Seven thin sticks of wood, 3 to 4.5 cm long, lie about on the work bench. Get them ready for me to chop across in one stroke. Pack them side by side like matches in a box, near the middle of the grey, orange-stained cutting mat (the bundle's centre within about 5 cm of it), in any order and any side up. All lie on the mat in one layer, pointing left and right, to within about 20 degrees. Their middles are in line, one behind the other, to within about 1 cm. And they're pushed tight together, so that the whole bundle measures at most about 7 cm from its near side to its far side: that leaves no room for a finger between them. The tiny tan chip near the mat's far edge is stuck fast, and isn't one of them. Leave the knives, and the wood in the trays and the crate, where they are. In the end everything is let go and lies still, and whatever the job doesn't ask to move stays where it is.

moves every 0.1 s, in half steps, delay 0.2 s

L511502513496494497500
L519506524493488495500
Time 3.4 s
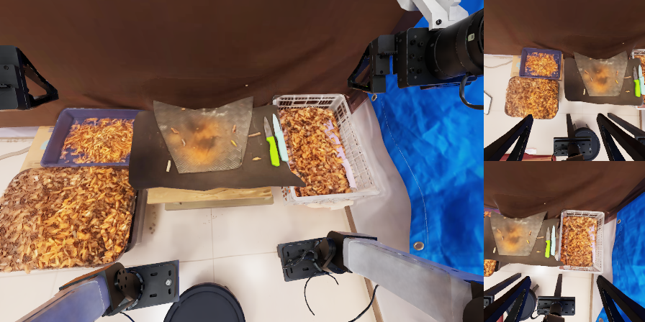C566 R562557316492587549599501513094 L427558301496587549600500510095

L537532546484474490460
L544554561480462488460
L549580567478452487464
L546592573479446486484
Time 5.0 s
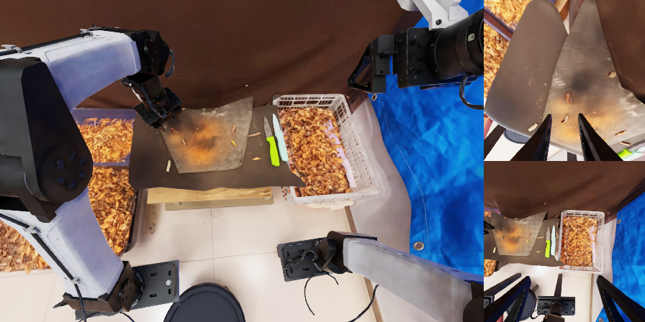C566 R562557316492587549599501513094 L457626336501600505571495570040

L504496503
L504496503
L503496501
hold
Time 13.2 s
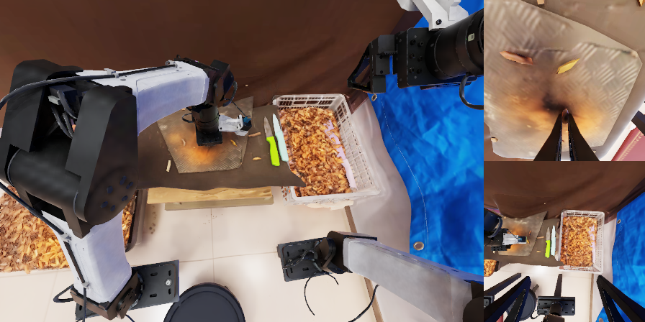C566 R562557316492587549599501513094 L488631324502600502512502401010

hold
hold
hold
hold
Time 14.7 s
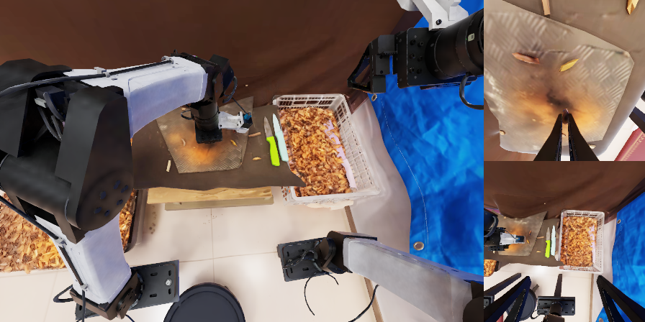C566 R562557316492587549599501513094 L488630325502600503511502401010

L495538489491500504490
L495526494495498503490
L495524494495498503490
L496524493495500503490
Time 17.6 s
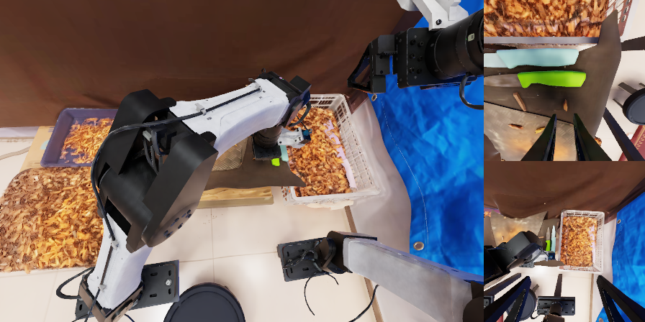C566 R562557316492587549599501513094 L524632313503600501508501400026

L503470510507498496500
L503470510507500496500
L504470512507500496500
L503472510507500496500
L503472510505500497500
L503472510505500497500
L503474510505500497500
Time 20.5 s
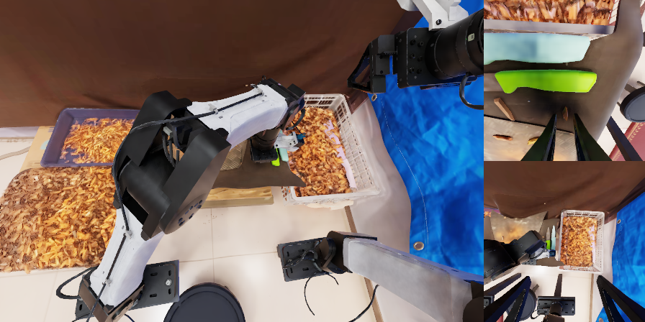C566 R562557316492587549599501513094 L523634313500600500511500401026

L497530495494498505500
L497530495496498504500
L496528493496498504479
L497524495495498503479
L497518495496498502490
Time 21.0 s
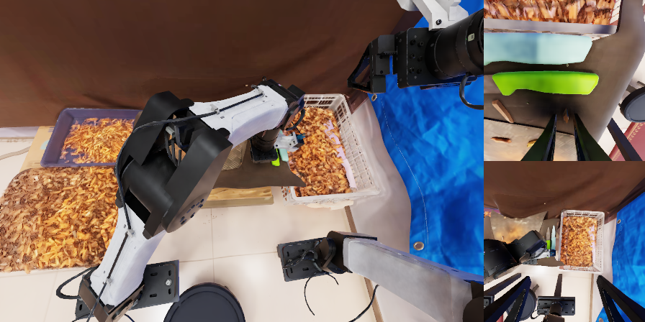C566 R562557316492587549599501513094 L523636314500600499511499401011

L496516493
L496516493
L496516493
L502476499503500496500
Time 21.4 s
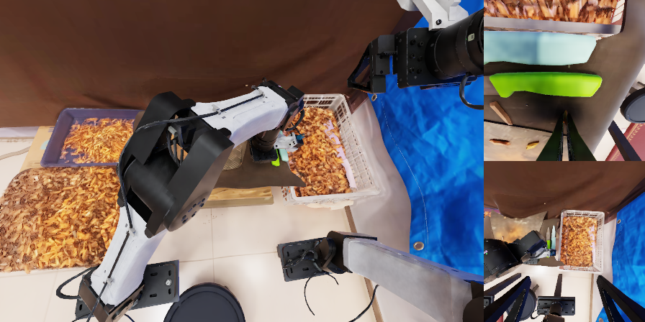C566 R562557316492587549599501513094 L523636314500600499512499401007

L508436507510500488500
L512412510515500486500
L516386514521500480500
L517378516522500478500
L517382516522500478500
L494402519517500485500
L470422520513500489500
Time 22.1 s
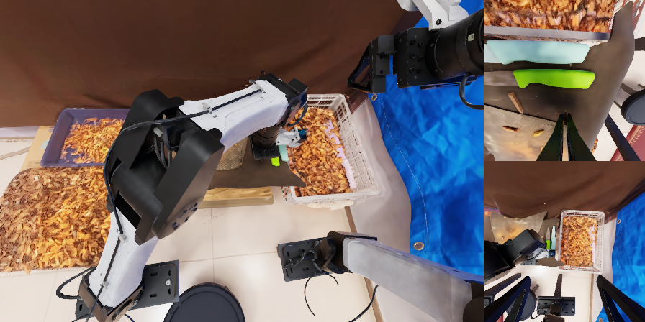C566 R562557316492587549599501513094 L524628315505600505512504401007

L443434529510502493500
L423436534511504495500
L430434535514506493500
L433436536514508493500
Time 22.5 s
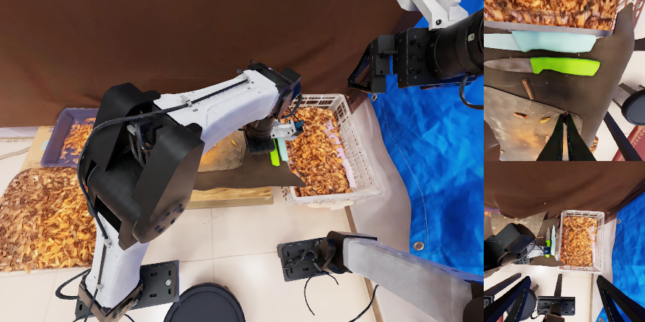C566 R562557316492587549599501513094 L516626318504600505516504401007

L437438539516510492500
L443440538519510493500
L437444539519510493500
L434442542519512493500
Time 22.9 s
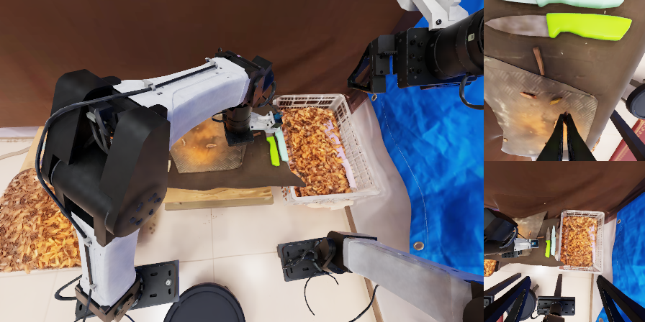C566 R562557316492587549599501513094 L502625323503600504517504401007

L438442542519512493500
L445446541520510495500
L453450535520512495500
L475468522513512496500
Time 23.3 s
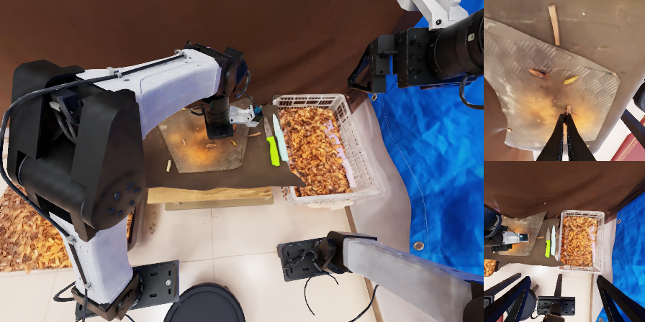C566 R562557316492587549599501513094 L491626328503600505516504401007

L489478514510510497500
L500484509508510498500
L505492506504508498500
L504498503502508499500
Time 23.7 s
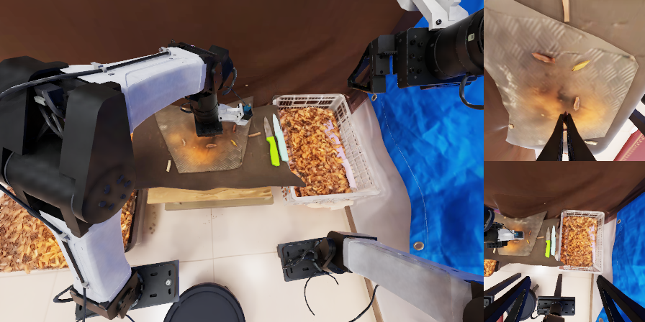C566 R562557316492587549599501513094 L488627329503600505515505401007

L504500503502506499500
L504496504502506499500
L504494504504506498500
L504496504502506499500
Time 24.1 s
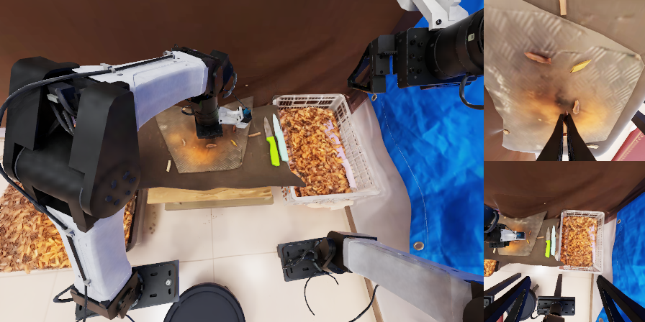C566 R562557316492587549599501513094 L487630328501600502514502401007

L503494505502506499500
L505490506504506498500
L504480509505506497500
L505474511509506496500
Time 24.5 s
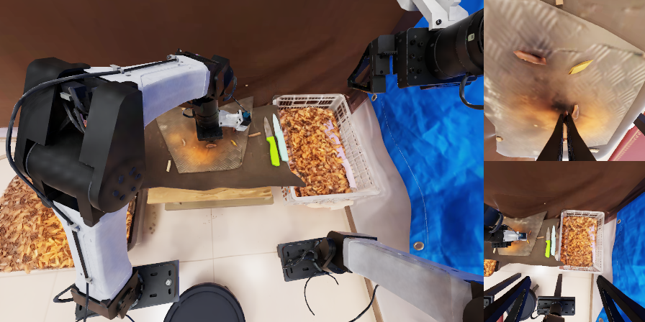C566 R562557316492587549599501513094 L487633327500600499514499401007

L505472511509506496500
L505472511509506496500
L505472511507506496500
L504474509507506496500
L504474509507504496500
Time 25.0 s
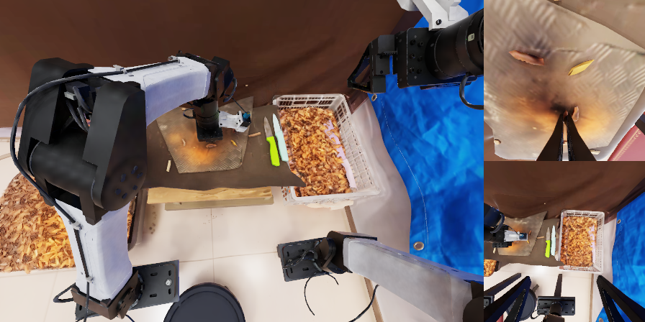C566 R562557316492587549599501513094 L487633327500600500513500401007

L504474509507502496500
L506476508507500496500
L505482506505500497500
L503490505
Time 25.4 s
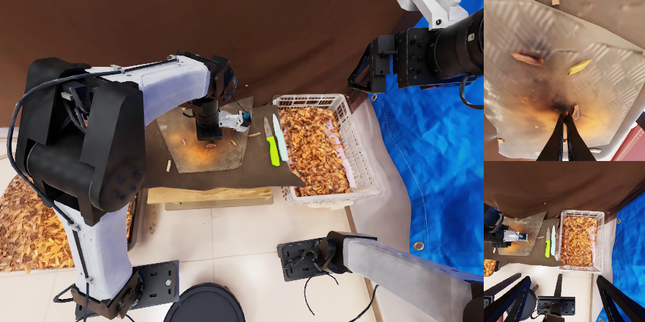C566 R562557316492587549599501513094 L487631328501600501511501401007

hold
hold
hold
L500516500496500502500
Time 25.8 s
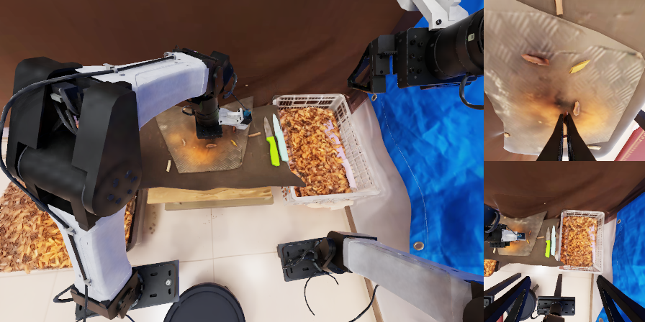C566 R562557316492587549599501513094 L488630328502600503511503401007

L498530496493500504500
L496540493489500505500
L495548489487500506500
L494550487487500504500
L495546485487500506500
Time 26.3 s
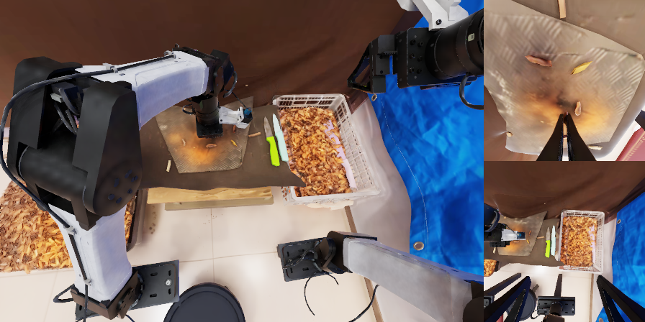C566 R562557316492587549599501513094 L488631329502600502511502401007

L496538487489500505500
L494534487489500505500
L494534487491500504500
L495534489491500504500
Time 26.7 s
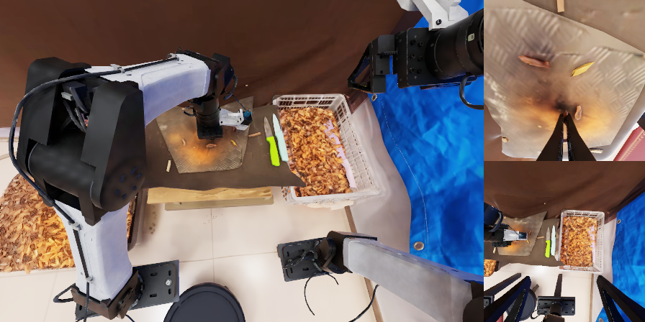C566 R562557316492587549599501513094 L488632329501600501511501401007

L495532489491500504505
L495530489491500504505
L496518493495500503500
L497510495
L498510496
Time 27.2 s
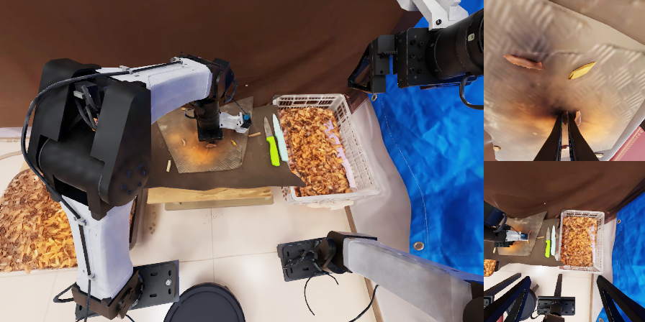C566 R562557316492587549599501513094 L488635328500600499511498401010

L497508495
L502472504505500497500
L504436513517500494500
L506410517522500491500
L509386522529500487500
L508386521529500487500
L505400515526500489500
L496428506516482492500
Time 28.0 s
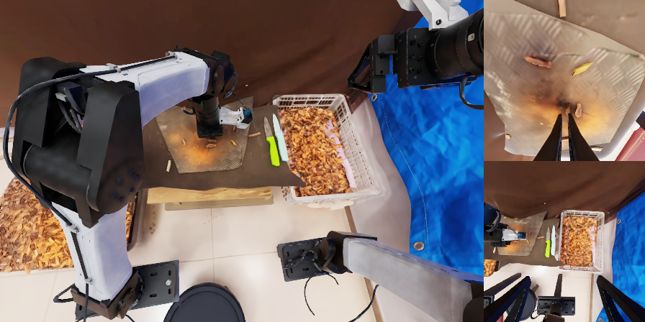C566 R562557316492587549599501513094 L489626330504600506511506401010

L487446502511464490500
L473452500507432487517
L459452498505404484517
L454450503508386480509
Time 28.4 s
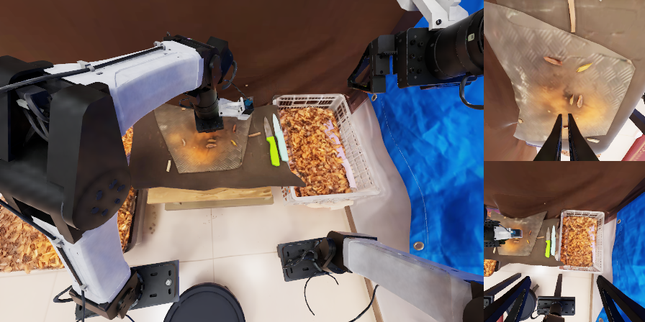C566 R562557316492587549599501513094 L487623330505599509528507404022

L454450503507376479500
L457452504509372478500
L459454507509372478500
L460458505509370478500
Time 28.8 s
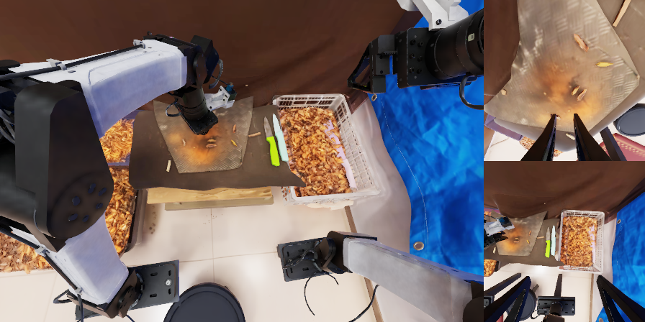C566 R562557316492587549599501513094 L480621329504599510570504429027

L459458507511370477500
L458460505511370477500
L459458507511370477500
L466462508511386481500
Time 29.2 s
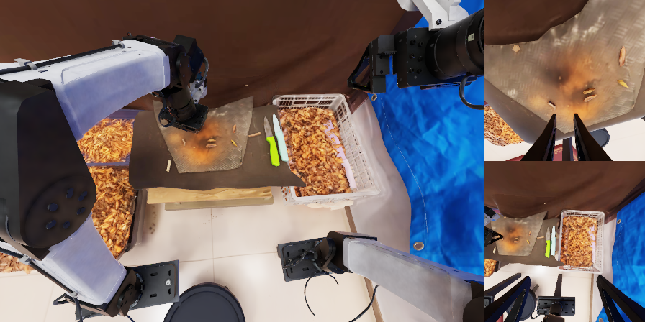C566 R562557316492587549599501513094 L472621328504599511599497490027

L473466509512404483500
L482510500499436494500
L487554493487460500500
L493546495487478502500
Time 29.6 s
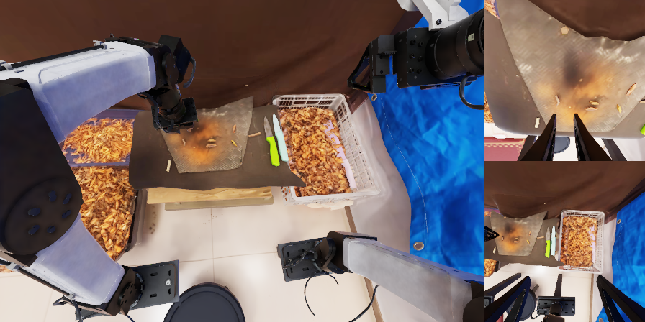C566 R562557316492587549599501513094 L468623328503599511595493531027

L494534496492486502500
L495498503503490501500
L495478507509492500500
L495478507507494501500
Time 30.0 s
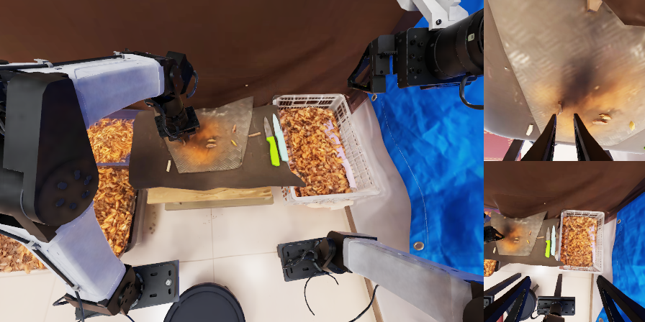C566 R562557316492587549599501513094 L468631327502600503593497536027

L494478505507494501500
L496480504507496501500
L496480504507496501500
L496482504507498501500
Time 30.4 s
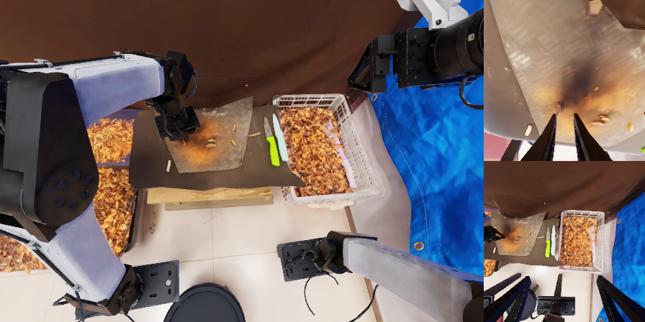C566 R562557316492587549599501513094 L468630327503600504592496538027

L496488504
L496496502
hold
hold
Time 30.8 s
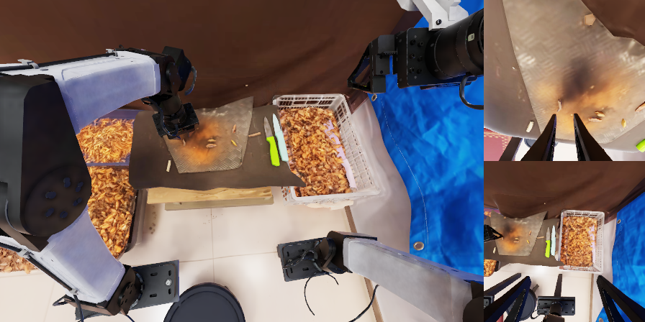C566 R562557316492587549599501513094 L467628327502600507592495539027

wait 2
L496522497492504502500
L494540496487506502500
L492548493486506503500
L494552492483506502500
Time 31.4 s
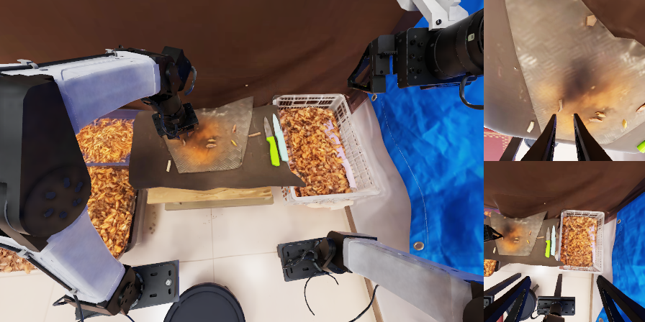C566 R562557316492587549599501513094 L467628327502600507592496539027

L496544493486506503500
L499536494487506502500
L500530496489504501500
L501528497491504500500
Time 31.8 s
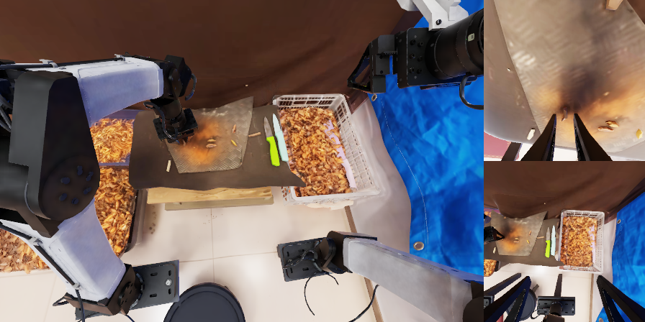C566 R562557316492587549599501513094 L466634326501600501592499539027

L502524499494504501500
L503520501494504501500
L502520499494504501500
L502520499494504501500
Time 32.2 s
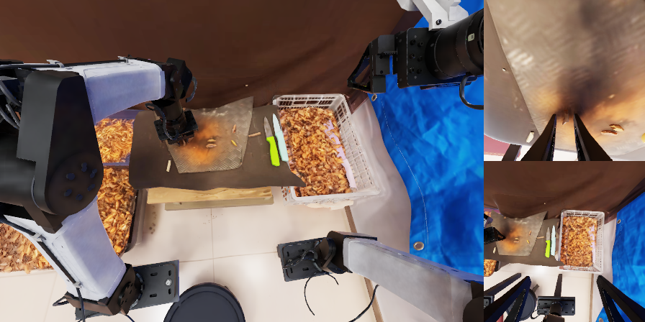C566 R562557316492587549599501513094 L466635325501600500592500539027

L502520499494504501500
L502520499494504501500
L502520499494504501478
L502520499496504500478
L503520496496504500490
L502518495
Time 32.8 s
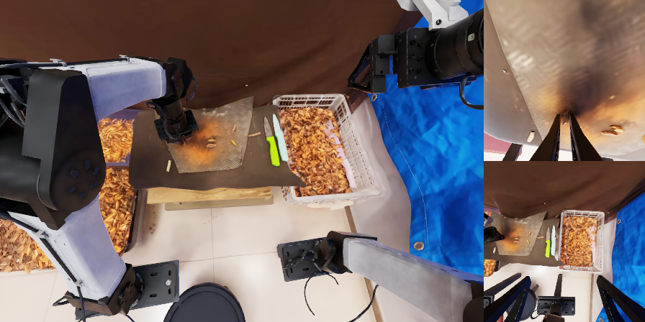C566 R562557316492587549599501513094 L466635326500600498593501538007

L502518495
L502518495
L504476507509500496500
L506436517521500494500
